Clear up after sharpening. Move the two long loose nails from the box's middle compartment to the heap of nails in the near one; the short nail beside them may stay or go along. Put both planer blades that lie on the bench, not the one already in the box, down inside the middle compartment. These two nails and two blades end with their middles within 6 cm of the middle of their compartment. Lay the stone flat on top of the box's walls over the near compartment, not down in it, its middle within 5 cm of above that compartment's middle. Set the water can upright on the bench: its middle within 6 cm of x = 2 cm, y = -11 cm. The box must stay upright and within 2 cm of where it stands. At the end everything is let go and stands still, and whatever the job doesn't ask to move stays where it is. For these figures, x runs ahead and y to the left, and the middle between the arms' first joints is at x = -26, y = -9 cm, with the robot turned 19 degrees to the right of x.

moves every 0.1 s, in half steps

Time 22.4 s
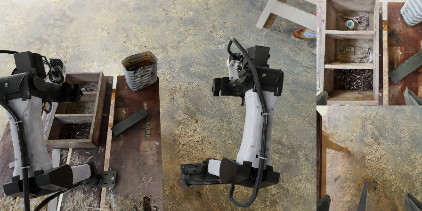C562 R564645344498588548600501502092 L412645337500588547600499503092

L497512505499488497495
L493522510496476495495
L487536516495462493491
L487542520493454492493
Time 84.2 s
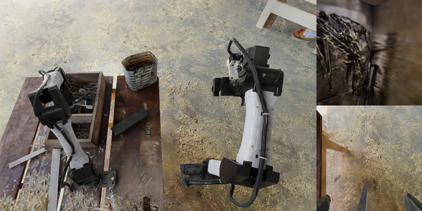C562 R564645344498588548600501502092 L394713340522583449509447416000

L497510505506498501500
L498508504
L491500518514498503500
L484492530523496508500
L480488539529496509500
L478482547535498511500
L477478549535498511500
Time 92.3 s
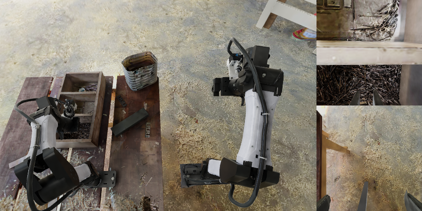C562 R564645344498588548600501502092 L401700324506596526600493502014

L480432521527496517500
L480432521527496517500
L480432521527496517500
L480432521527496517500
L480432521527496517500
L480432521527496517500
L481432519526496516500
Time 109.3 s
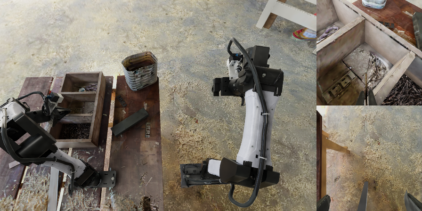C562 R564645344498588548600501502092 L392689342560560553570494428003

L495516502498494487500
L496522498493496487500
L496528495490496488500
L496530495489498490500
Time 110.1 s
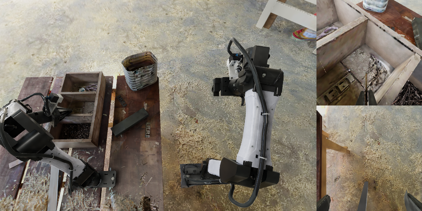C562 R564645344498588548600501502092 L392692344563556554570489429003

L497526489488498494500
L497524489487498495500
L496524487488498496500
L496524487488498496500
L496524487488498498500
L496524487488498498500
L496524487488498496500
L496524487488498496500
L496524487488498498500
L496524487488498498500
L496524487488498496500
L496524487488498496500
L496524487488500498500
L497502489495498502507
L496482491501498507500
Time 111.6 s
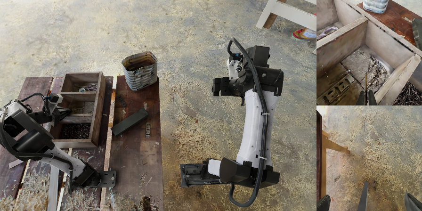C562 R564645344498588548600501502092 L392692344563555554570489429003

L496470491503498511500
L496458491506498514500
L501458489507498513500
L502462488506498510500
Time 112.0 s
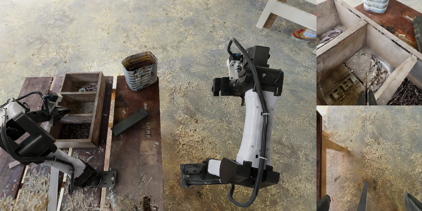C562 R564645344498588548600501502092 L392688343560558555570496429003

L506476488504496505500
L510486485503496499500
L509492487
L506494488499496497500
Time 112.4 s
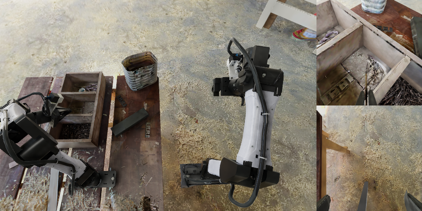C562 R564645344498588548600501502092 L394687341560558555570496429003

L506496489499496497500
L506496489499496497500
L502494492
L498490495
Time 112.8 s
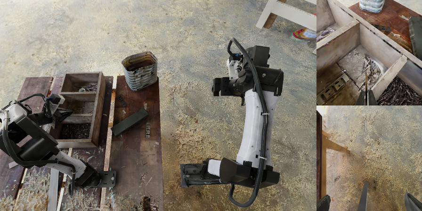C562 R564645344498588548600501502092 L395688340561558554570493429003

L497488496
L497488496
L497488496
L497488496
L497488496
L496490498
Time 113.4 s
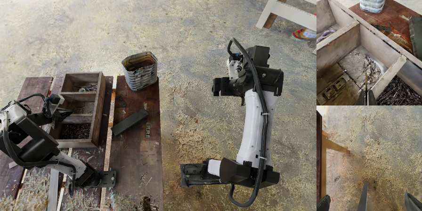C562 R564645344498588548600501502092 L395687340560558555570495429003

L498494499
hold
hold
L500510500497500494509
L498520499493500492500
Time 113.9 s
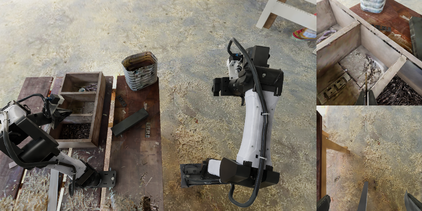C562 R564645344498588548600501502092 L395687340559558555571495429003

L498520499493500492500
L496528498491500491500
L496530498490500493500
L497530496490500493500
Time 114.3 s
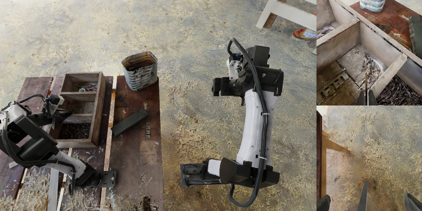C562 R564645344498588548600501502092 L395689339561558554571492430003

L497530496489500492500
L497534496487500491500
L497540496487500491500
L498544495484502492500
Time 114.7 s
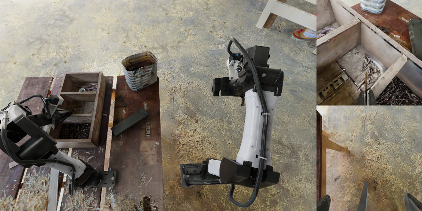C562 R564645344498588548600501502092 L395689340562556555571490431004

L498542495485504494500
L498542495484504496500
L497538494485504499500
L497536494487504500500
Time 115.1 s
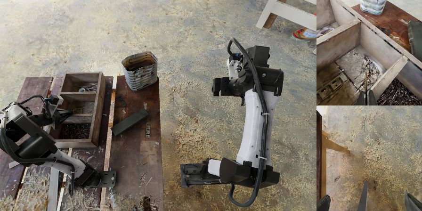C562 R564645344498588548600501502092 L395690340563555555571488431004

L497536494487504500500
L497536492487504500500
L497538492487504500500
L497538492487504500500
L497538492487504500500
L497538492485504499500
L498538490485504499500
L497536492485504499500
L497538492487504500500
L497540492487504500500
L497542492485504499500
L500544491483504498500
L498546490483504498500
L500546491482506495500
L500548491482506495500
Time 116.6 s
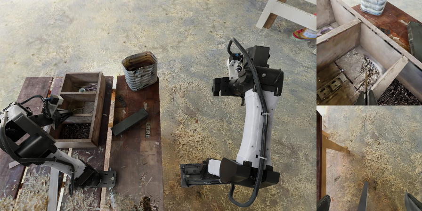C562 R564645344498588548600501502092 L395690340563554555571486431004

L497548492483506498500
L496548491484506501500
L497546489484506501500
L498546490484506501500
L498546490484506501500
L498546490484506501500
L497546489484506501500
L498544490484506501500
L498544490484506501500
L497544489484506501500
L497544489484506501500
L497544489484506501500
L497544489484506501500
L497544489483506502500
L497546489483506502500
L500500500500500500500
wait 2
L498504499
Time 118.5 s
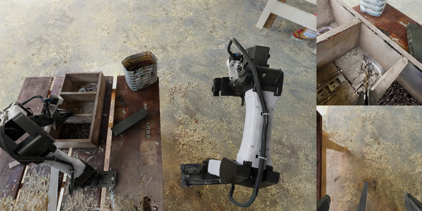C562 R564645344498588548600501502092 L395690340564553555571485432004

L498474504501508512490
L498444508503514520497
L492454516500524527500
L486476522498532530500
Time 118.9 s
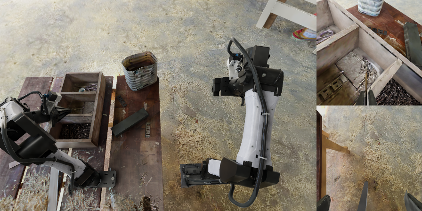C562 R564645344498588548600501502092 L395684341564558550568487428003

L487502520492536532500
L485514519489538535498
L486516518488540536498
L485514517487542538498
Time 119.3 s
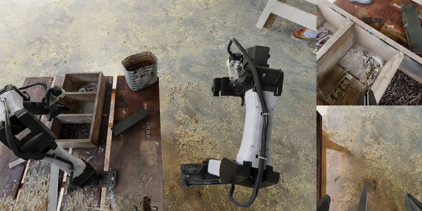C562 R564645344498588548600501502092 L394683343561571536556494417003

L483516516487544538498
L481518515487544538498
L481518515487544538498
L481518515485542537498
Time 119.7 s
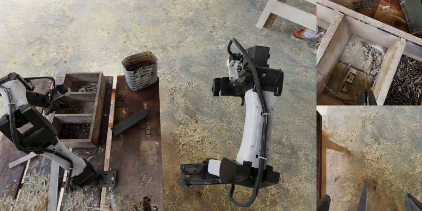C562 R564645344498588548600501502092 L392684345552583520539497408003

L482518513485542537498
L482520513483542536498
L482522513482542534498
L480526512482540534498
